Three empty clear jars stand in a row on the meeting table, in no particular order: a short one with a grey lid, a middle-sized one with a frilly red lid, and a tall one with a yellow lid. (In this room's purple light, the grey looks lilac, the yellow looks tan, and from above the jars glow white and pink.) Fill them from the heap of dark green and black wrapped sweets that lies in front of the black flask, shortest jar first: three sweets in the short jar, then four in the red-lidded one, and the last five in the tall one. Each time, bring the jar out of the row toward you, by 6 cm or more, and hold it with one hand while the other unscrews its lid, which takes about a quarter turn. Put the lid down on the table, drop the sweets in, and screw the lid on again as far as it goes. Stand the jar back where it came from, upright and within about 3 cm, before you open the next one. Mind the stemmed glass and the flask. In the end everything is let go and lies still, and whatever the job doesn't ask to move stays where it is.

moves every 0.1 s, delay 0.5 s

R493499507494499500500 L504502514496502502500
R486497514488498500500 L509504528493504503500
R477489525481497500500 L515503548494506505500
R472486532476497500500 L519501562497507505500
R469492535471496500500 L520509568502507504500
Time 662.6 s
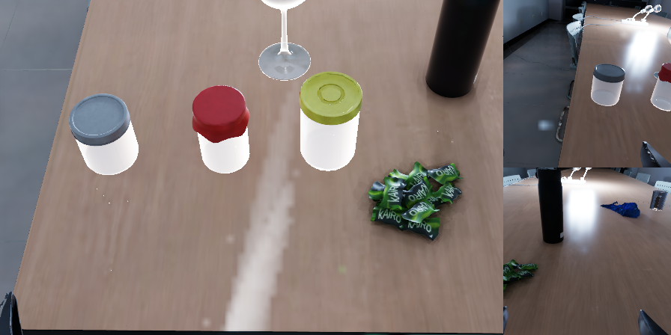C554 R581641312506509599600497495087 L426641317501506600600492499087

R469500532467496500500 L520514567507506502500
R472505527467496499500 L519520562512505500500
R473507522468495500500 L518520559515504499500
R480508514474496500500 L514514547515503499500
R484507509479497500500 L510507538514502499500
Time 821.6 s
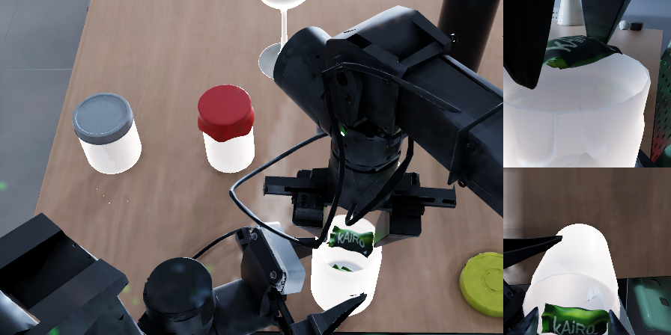C554 R518649334500600501599500487045 L518663334592503539539500408070

R500500500500500500514
R500500500500500500510
hold
hold
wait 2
R504495507501501500500
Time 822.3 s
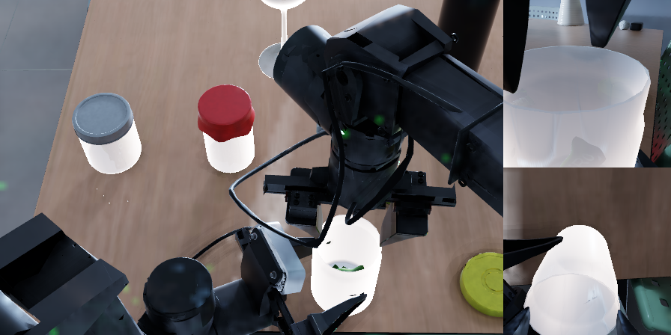C554 R518648334500600501599500487058 L518663334592503539539500408070

R509491513502503500500
R521495530506507498491
R530503544508510497491
R532507551511512497486
R530509551512512498491
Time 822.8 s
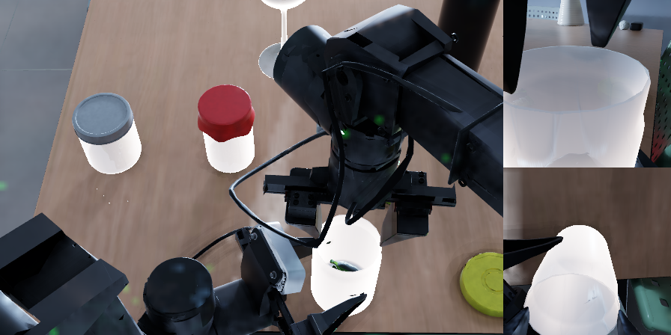C554 R518647335499600502599501487058 L518663334592503539539500408070

R522508540510509498491
R517508532507507499495
R510506521504504499500
R507505514503503499500
R504504507
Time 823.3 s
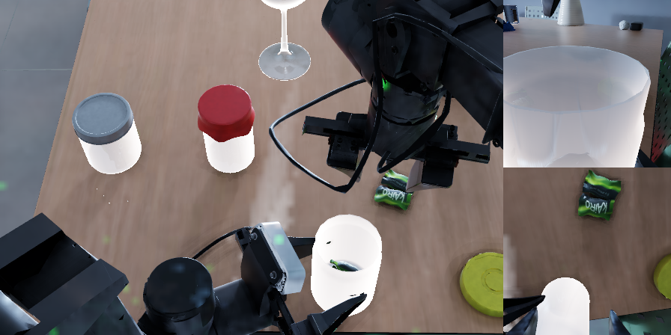C554 R530646353503599516596502472043 L518663334592503539539500408070

R501504504
R501504502
R501504501
R501504501
R501504501
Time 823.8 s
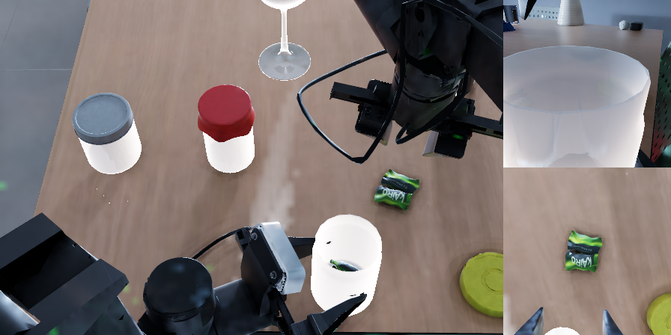C554 R535647362506597524594503466038 L518663334592503539539500408070

R501504501
R501503501
hold
hold
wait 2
R502512506500507502511
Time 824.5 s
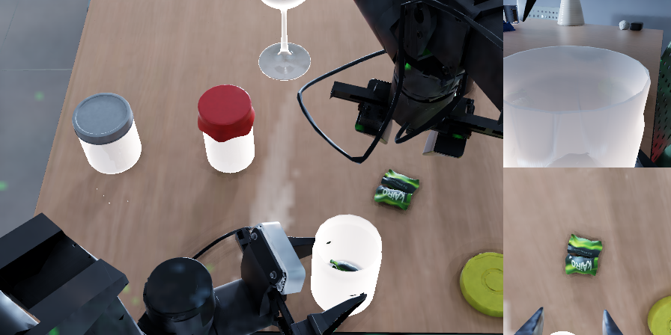C554 R536648363506597524594503465038 L518663334592503539539500408070

R505524513500514505511
R506541517498517505517
R505550517496518505511
R501548511494512503507
R498540505494507502500
R497525502496503501500
R497517502497501500500
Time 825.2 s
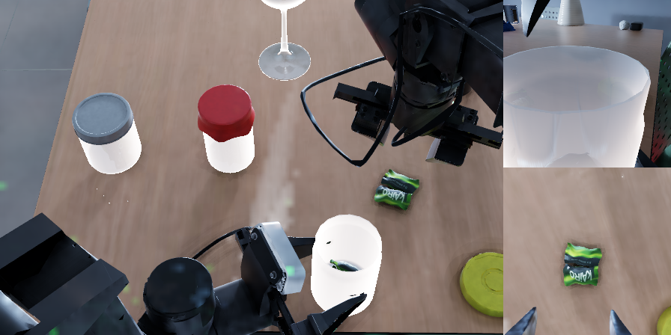C554 R538657366507597522588505453053 L518663334592503539539500408070

R497510502
R498507499
R499502498
hold
hold
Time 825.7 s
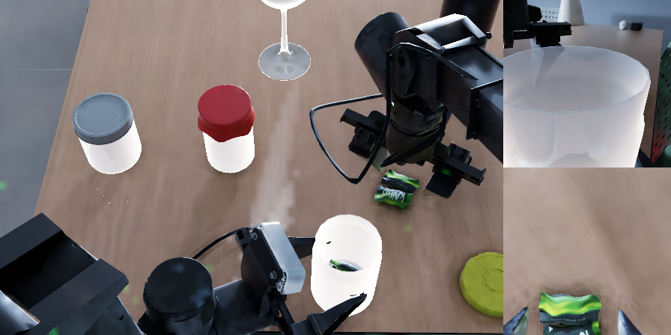C554 R539675369508599514582501442059 L518663334592503539539500408070

hold
R499500499499500501494
R499500499499500501494
R498500499499500501489
R498500499499500501489
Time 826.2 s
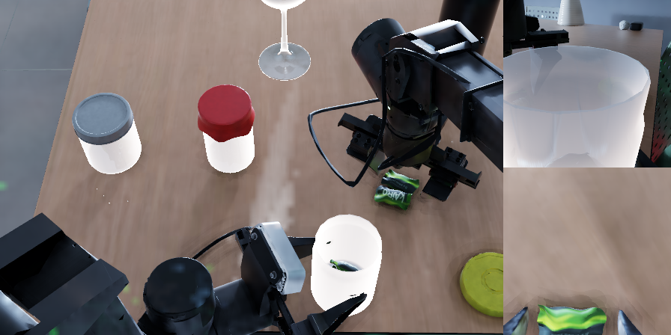C554 R539677369509599513582500442059 L518663334592503539539500408070

R499500500500500500489
R499500500500500500489
R499500500500500500489
R500500500500500500494
R500500500500500500494
R500500500500500500494
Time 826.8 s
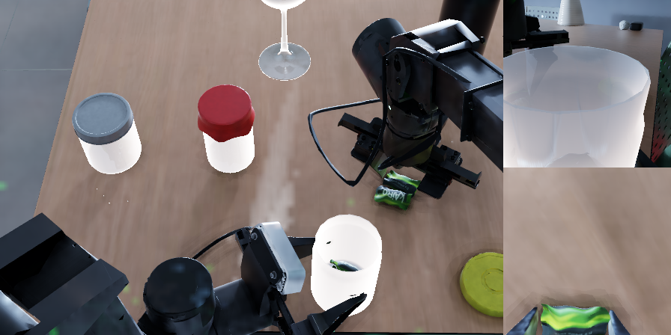C554 R539677369508599512582501442044 L518663334592503539539500408070

R500500500500500500504
hold
hold
R499487499500499500500
R499474498501498500500
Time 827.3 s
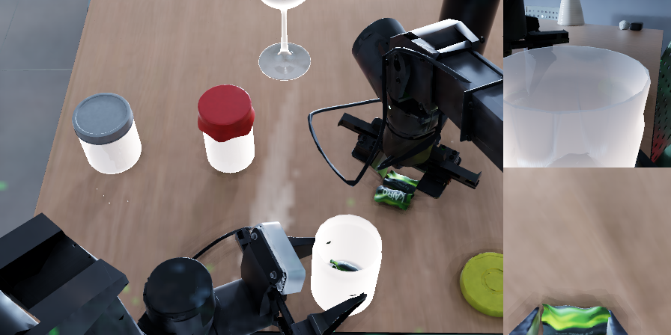C554 R539677369508599512582501442044 L518663334592503539539500408070

R497451491504495500500
R495435485506493499500
R490431478507491499500
R487441471506491498500
R483460460502492497500
R479471454501493497500
R476486449500494497500
R475494449500496497500
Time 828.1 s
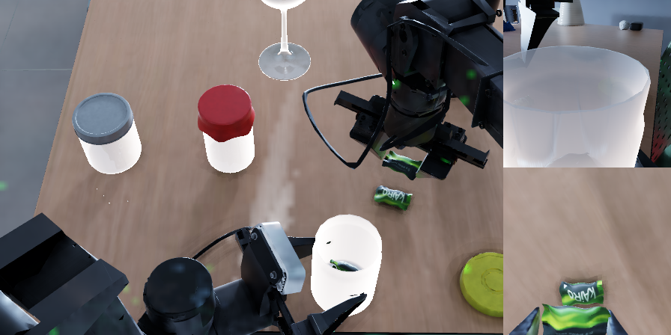C554 R534654363506598519586505450044 L518663334592503539539500408070

R479502460501498498500
R484507472502499499500
R492506486
R497504495503500499500
R500500500503500500500
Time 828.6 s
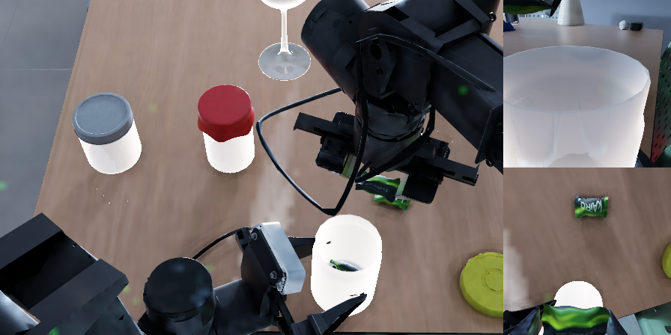C554 R523645342507598518592501460044 L518663334592503539539500408070

R502497502
R503495503
R503495503
R503496503
R503496503
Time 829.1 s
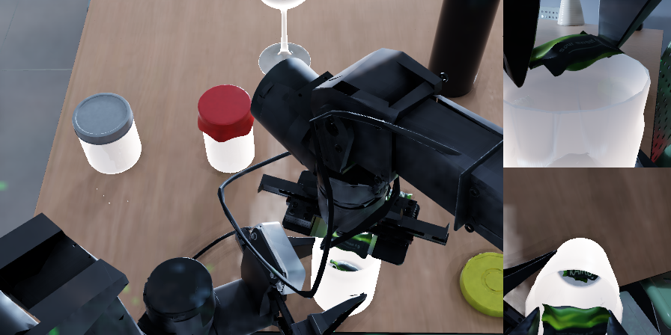C554 R517649333507598518593500462044 L518663334592503539539500408070

R502497502
R501499501
hold
hold
hold
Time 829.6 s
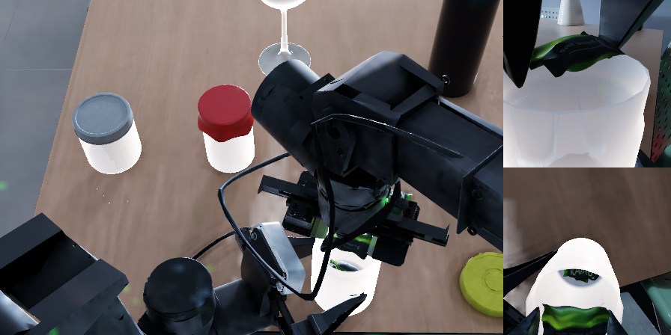C554 R518648334507598519592501462044 L518663334592503539539500408070

R500499500500500500514
R500499500500500500514
R500500500500500500510
hold
hold
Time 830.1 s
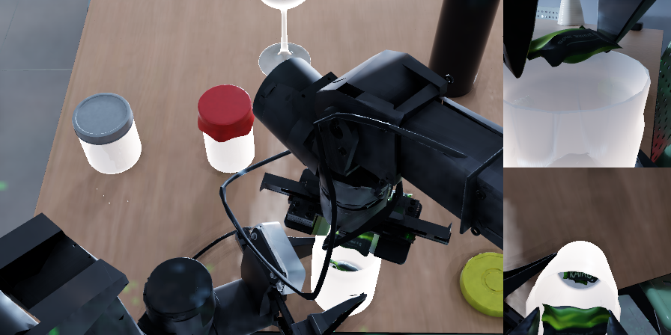C554 R518648334507598520592501462045 L518663334592503539539500408070

hold
hold
R504495506
R508491511500499499500
R518494527500495499491
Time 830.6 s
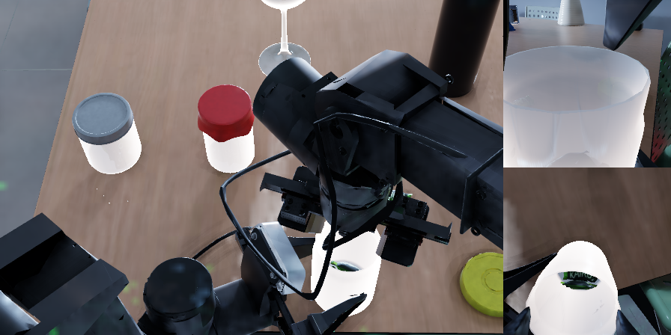C554 R518648334507598520592501462057 L518663334592503539539500408070

R527502538499491498491
R529507543498490498487
R525509540498489499492
R517510529498490500492
R513509522498491500500
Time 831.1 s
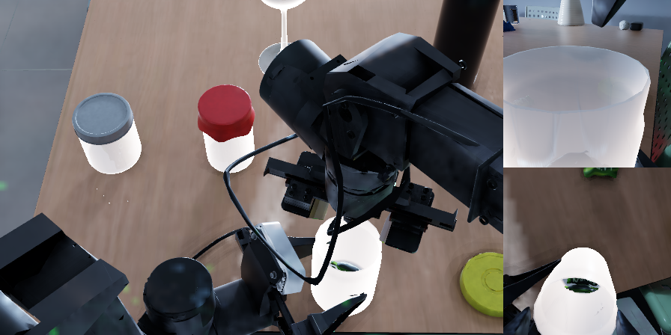C554 R520645339506597522593502463054 L518663334592503539539500408070

R506506515499494500500
R503505509499496500500
R500504503498497501500
R499504501
R498504499
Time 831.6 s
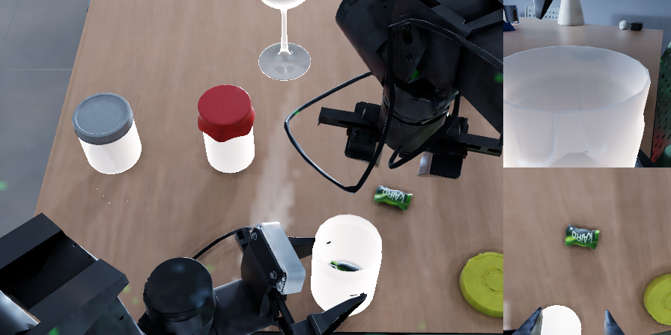C554 R534647356506597522596500473038 L518663334592503539539500408070

R498504498
R498504499
R498504499
R498503499
hold
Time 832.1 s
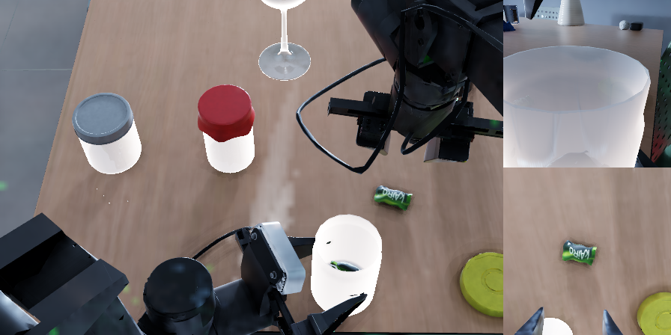C554 R535647359506597522597500476038 L518663334592503539539500408070

hold
hold
R500504502500488498500
R501506503499477496500
R501513507498457494500
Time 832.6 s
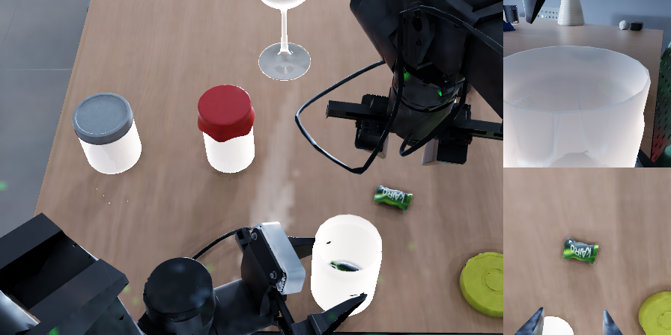C554 R535648359505598521597500477038 L518663334592503539539500408070

R501518509498443493500
R500526510496435492500
R500530511495433492500
R500533509494441493500
R500535506493450494500
R500532502493467496500
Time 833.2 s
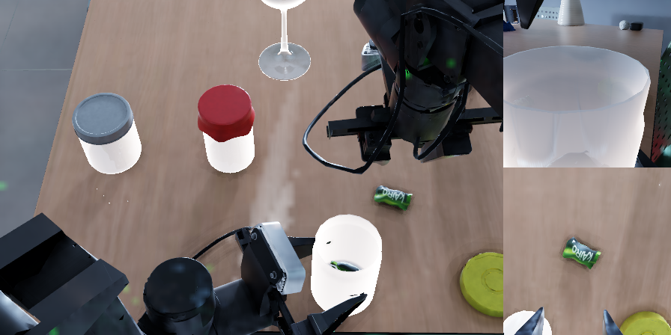C554 R535654361500598518595494532038 L518663334592503539539500408070

R499530500493479497500
R499522500495490498500
R499517499496496499500
R499511499
R499507499
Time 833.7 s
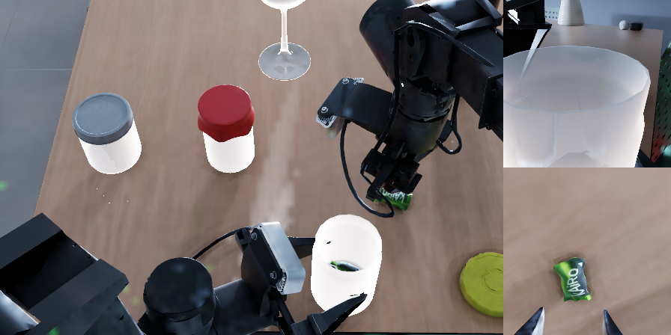C554 R536668364499600507550494587038 L518663334592503539539500408070

R499503499
hold
hold
hold
R499499500500500500494
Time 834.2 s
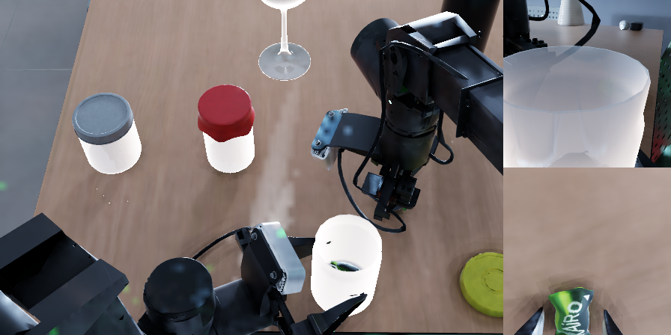C554 R536676364501600502542498591038 L518663334592503539539500408070

R499499500500500500494
R499500500500500500489
R500500499500500500489
R500500499500500500489
R499500500500500500489
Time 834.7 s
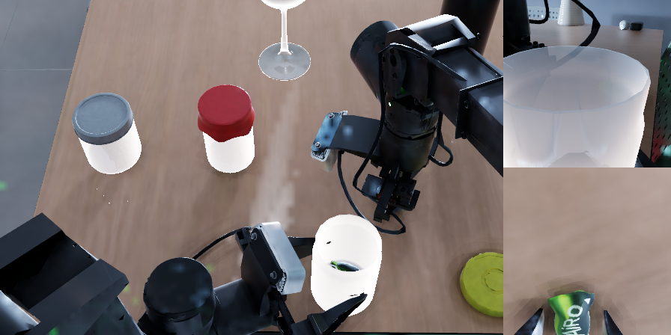C554 R536677364501600502542498591036 L518663334592503539539500408070

R500500501500500500489
R500500501500500500489
R501501500500500500494
R501501499499500500494
R501500500500500500494
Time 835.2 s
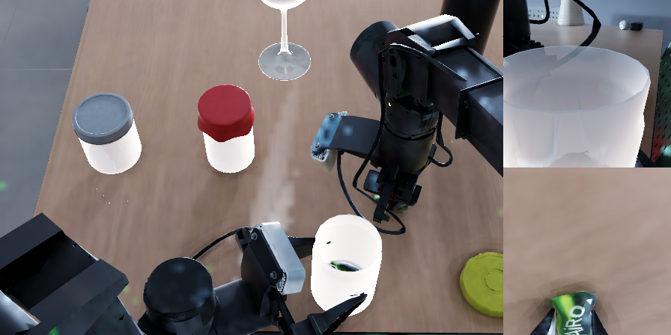C554 R536676364501600502542498591021 L518663334592503539539500408070

R501500500500500500504
hold
hold
hold
R500487500
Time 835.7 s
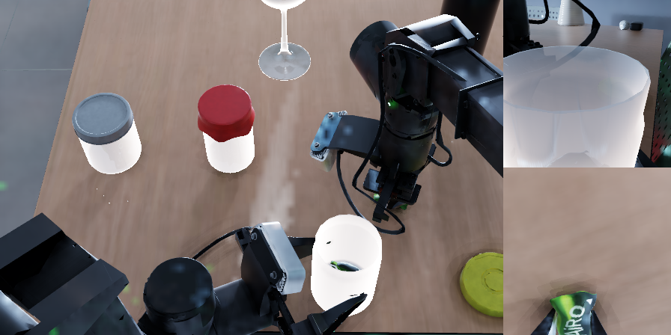C554 R536676364501600502542498591021 L518663334592503539539500408070

R500475500502501501500
R500454499507503503500
R500439498511505505500
R498434497513507506500
R496443495511507506500
R491462486505507503500
R486472478501507502500
R479485463495507499500
R475492454491507498500
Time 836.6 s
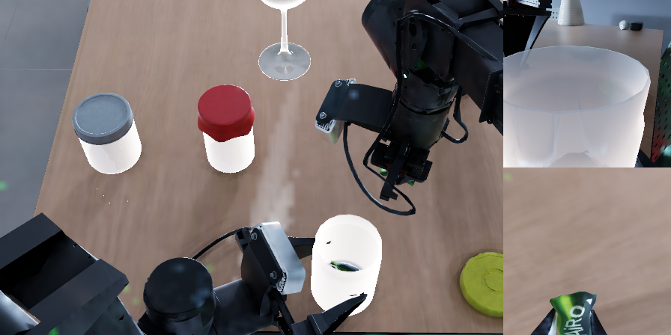C554 R536656364496599514546490588021 L518663334592503539539500408070

R472500449489508497500
R473503448488508496500
R479506459491507497500
R485509469494506498500
R492508482498505500500
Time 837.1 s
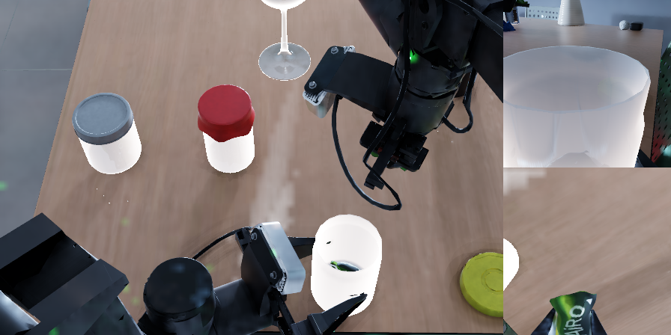C554 R526644350496599512554492584021 L518663334592503539539500408070

R494505491500504501500
R495500498
R496498500
R498498500
R498498500
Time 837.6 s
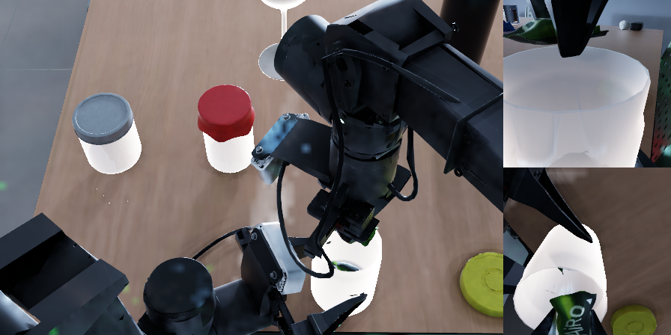C554 R519648335502600500560499580021 L518663334592503539539500408070

R498498500
R498498500
R498498500
R499498500
hold
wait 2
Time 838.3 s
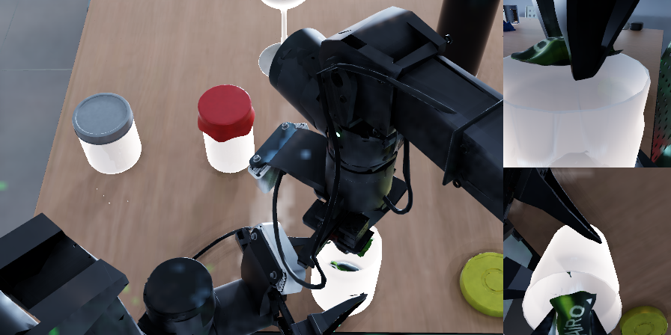C554 R518649334501600501561499579021 L518663334592503539539500408070

hold
R500500500501500500515
R500500500501500500515
R500501500500499500511
hold
hold
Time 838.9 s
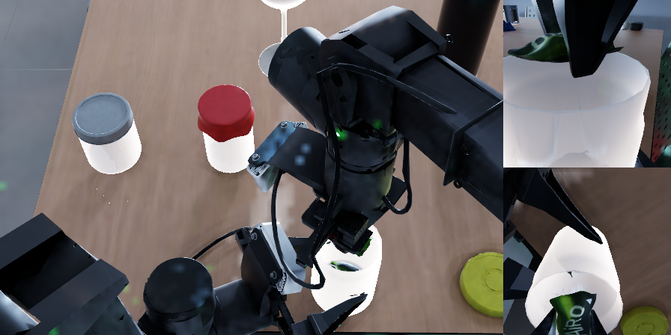C554 R518649334500600501561499579021 L518663334592503539539500408070

hold
hold
R508497500500505499500
R516492500499510499500
R534492500499525500513
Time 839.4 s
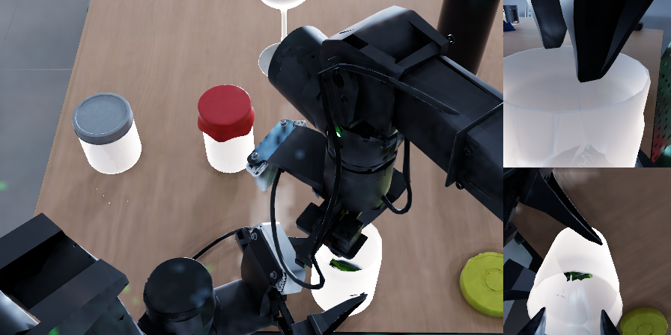C554 R517648334500600502561499579035 L518663334592503539539500408070

R547494500500539501513
R555500502501549501518
R554505504502552502512
R551512504501551502518
R548516504502549502512
R539525504502541501517
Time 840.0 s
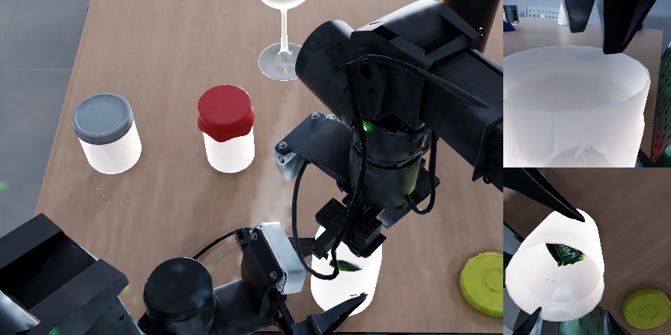C554 R531647333501600500584499554050 L518663334592503539539500408070

R531531505502534501511
R520531506502523501512
R513526506502516501507
R506517505502509501506
R504512504502506501500
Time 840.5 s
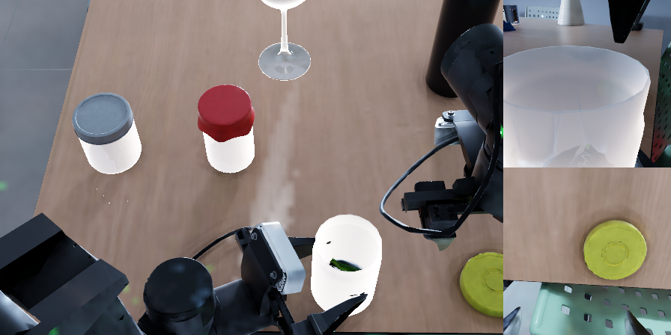C554 R553653332501600500599499489073 L518663334592503539539500408070

R501507502501503500500
R500503502
hold
hold
hold
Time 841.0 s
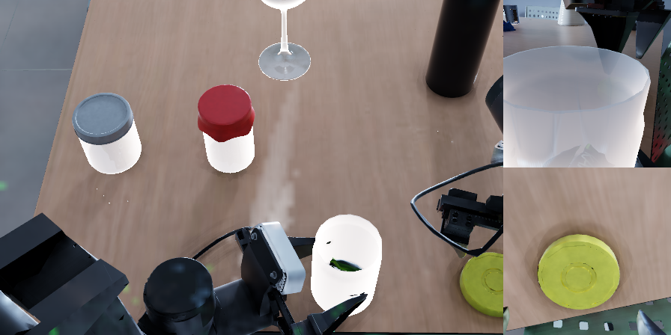C554 R560665333500600501594500466086 L518663334592503539539500408070

hold
hold
hold
hold
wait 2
R501512500
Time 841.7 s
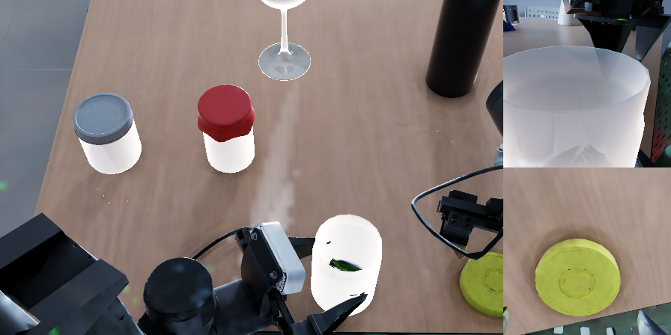C554 R560665333500600501594500465086 L518663334592503539539500408070

R501524500
R501528500
R500524501
R500515502
R501510500
R501505499
R501503499
R501502499500500500460
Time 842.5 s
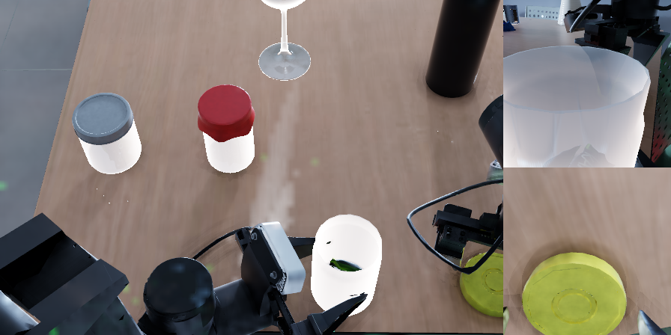C554 R560674334500600501594500465086 L518663334592503539539500408070

R501501499500500500460
R501501498499500500460
R501501498499500500460
R501501498499500500460
hold
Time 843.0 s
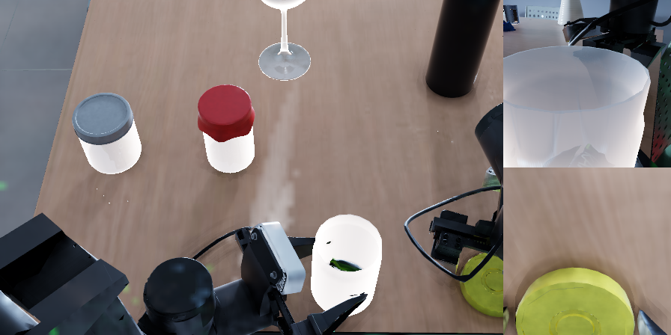C554 R560676334500600502594500465075 L518663334592503539539500408070

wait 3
R499485498
R498470498
R489447500
R480432500
R469435496
R464445494
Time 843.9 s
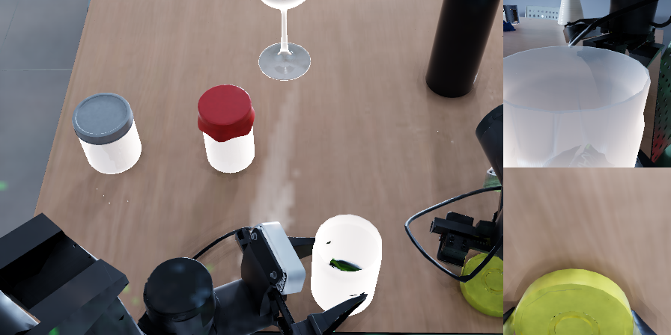C554 R560674333501600500594499465075 L518663334592503539539500408070

R451464494
R442478495
R437491496499502500490
R439496497
R453506499
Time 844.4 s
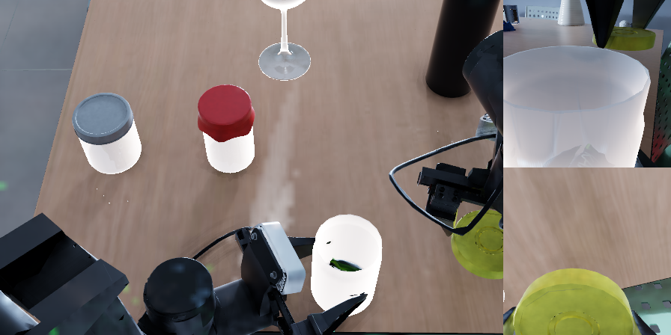C554 R550649334500600502594501466075 L518663334592503539539500408070

R465513499
R482516502
R491516505
R496512503
R498508500
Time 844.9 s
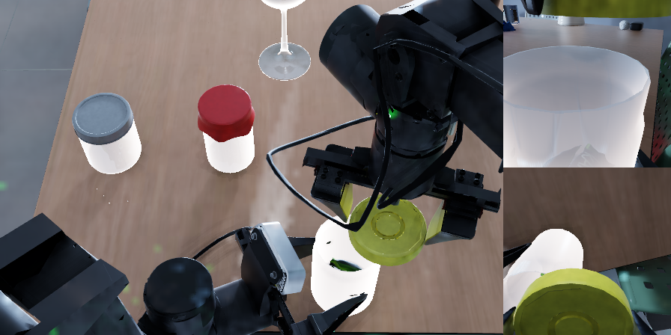C554 R520646333500600500594500466075 L518663334592503539539500408070

R498502500
hold
hold
hold
hold
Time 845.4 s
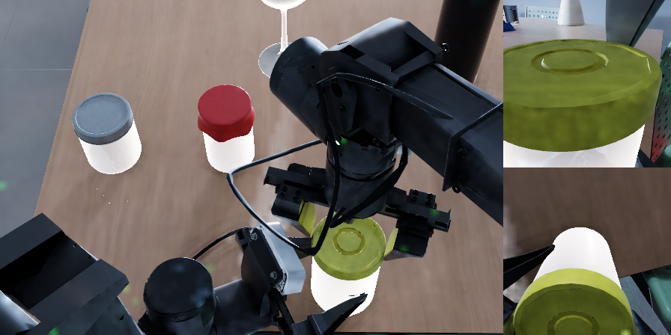C554 R517652334501600501594500465075 L518663334592503539539500408070

hold
hold
hold
R499501500500510501490
R499501500500520502490
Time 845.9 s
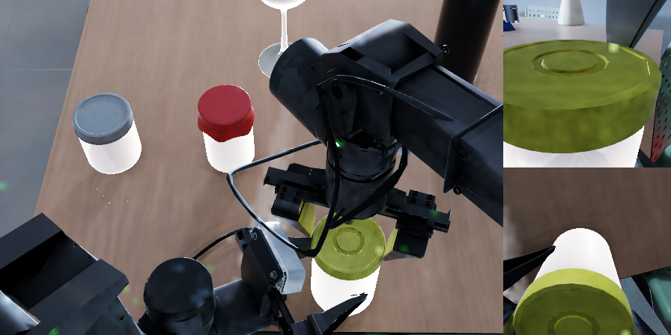C554 R517652334501600501594500465075 L518663334592503539539499408070

R498500500499534502490
R498500500499544502490
R499501500499552502490
R499501500499556503490
R498500500499554503490
R498500500499551502490
R498501500499542502490
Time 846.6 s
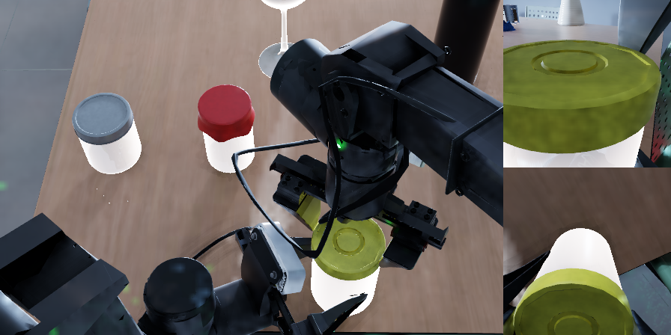C554 R517652334501600502570501429075 L518663334592503539539500408070

R498501500499535502490
R498500500499527502490
R498500500499523502490
R498501500500519502490
R498501500500518502490
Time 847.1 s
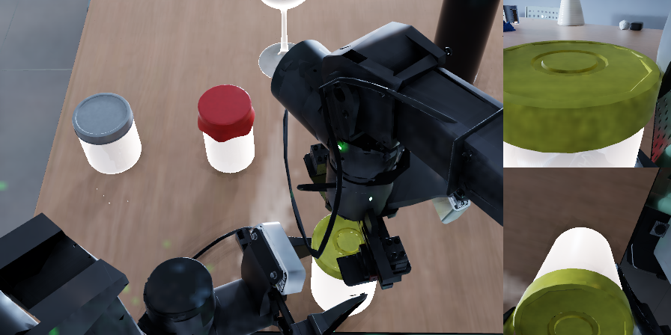C554 R517652334501600501509501400075 L518663334592503539539500408070

R498501501500517502490
R498501501499517502490
R498500501499517502490
R500500500500500500490
R500500500500500500490 L499500504
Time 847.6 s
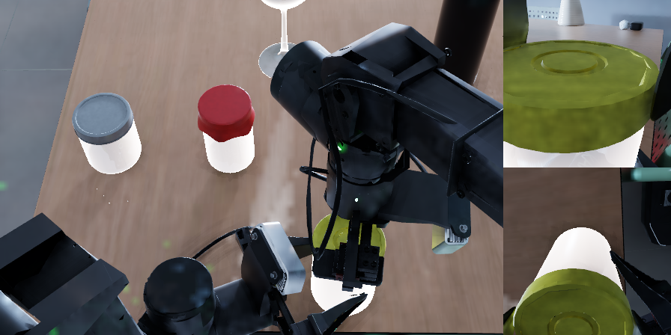C554 R517651334501600502477502403075 L518663334592503539539501408070

L499500505501497500490
L499500504
L499500504
R500500501500501500514 L499500504
R500500501500501500513 L499500504
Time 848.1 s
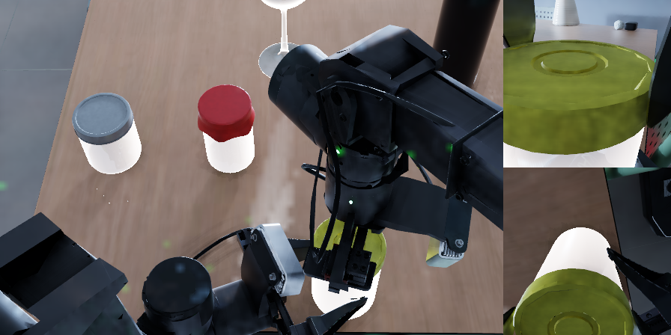C554 R517652333501600501469501405075 L518663333593503537537499407070

R500500501500501500511 L499500503
hold
hold
hold
hold
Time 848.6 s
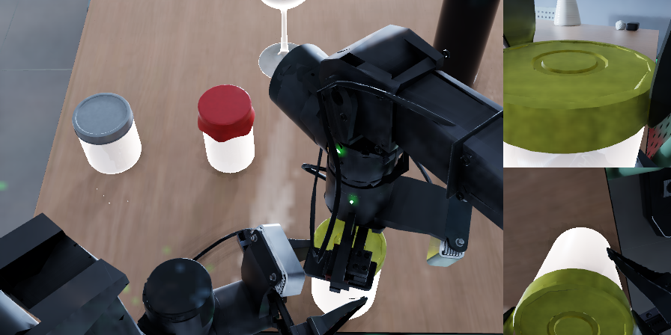C554 R517652333501600500468500405085 L518663334592503539539500408070

R500487500
R501476499
R506471496500498500500 L499493504500497500490
R511474493499496499500 L499486508499495500490
R526478489499491499500 L499484525499484500490
